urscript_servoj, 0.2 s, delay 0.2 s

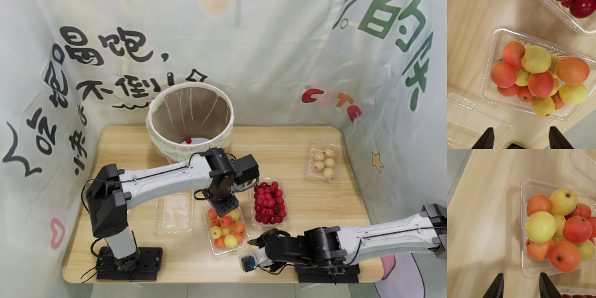R joints 93 47 20 -25 14 -26, 27 -75 72, 20 61 -77, 86 26 43, 35. L joints -64 99 82 -74 0 -10, 136 28 133, 0 0 -100, -82 -58 0, 53. Camera -152 21 898, 54 0 -84, 1 -100 1
servoj([1.6274, 0.8244, 0.3410, -0.4278, 0.2398, -0.4475]) # right
rq_move(162) # right
servoj([-1.1195, 1.7254, 1.4395, -1.2901, 0.0001, -0.1716]) # left
rq_move(113) # left

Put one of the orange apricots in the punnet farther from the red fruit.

servoj([1.5558, 0.9877, 0.2795, -0.1822, 0.1800, -0.5236]) # right
rq_move(164) # right
servoj([-1.2005, 1.7463, 1.3766, -1.2073, 0.0031, -0.1846]) # left
rq_move(116) # left
